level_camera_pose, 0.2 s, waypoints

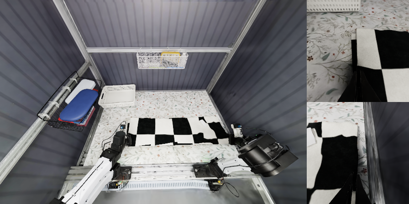R 581 754 282, 2 72 69, 100 -3 0, 9. L -202 744 279, 3 68 74, 100 -3 -2, 9. Camera 795, 0 77 63, 100 0 0
R645688320502572569600497500009 L449686320503568574600497498009

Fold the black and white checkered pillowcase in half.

R644690320499572570600500502006 L448690317500572570600500499007
